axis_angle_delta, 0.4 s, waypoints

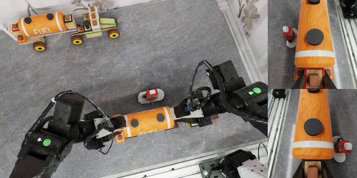R 210 -147 151, 1 71 -71, 100 0 1, 31. L 215 53 153, -3 -71 -71, -100 4 0, 31. Camera 162 7 759, 26 -6 -96, -22 -98 0

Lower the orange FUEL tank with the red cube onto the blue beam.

right position: 0.0 -0.2 -0.6; rotation: 0.45 -0.83 -0.32 1.4; gripper: 0.0
left position: -0.1 0.0 -0.7; rotation: -0.38 -0.69 0.61 1.0; gripper: 0.0
